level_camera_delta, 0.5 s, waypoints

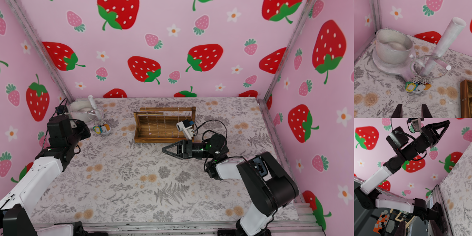R -39 646 378, -99 -10 -4, -11 90 42, 23. L -397 670 509, -15 47 87, 94 -20 27, 20. Camera 883, 0 78 63, 100 0 0

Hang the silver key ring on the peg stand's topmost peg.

R500500500500500500501 L501506497498499500501
